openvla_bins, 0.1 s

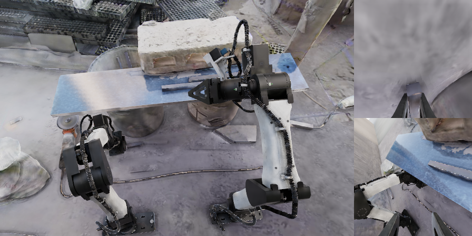R 56 -75 616, -84 2 54, 53 -16 83, 42. L -249 134 985, 24 27 93, -19 -93 32, 15. Camera 920, -2 -53 -85

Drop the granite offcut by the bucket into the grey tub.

128 128 128 128 128 128 113 127 134 118 136 127 134 0
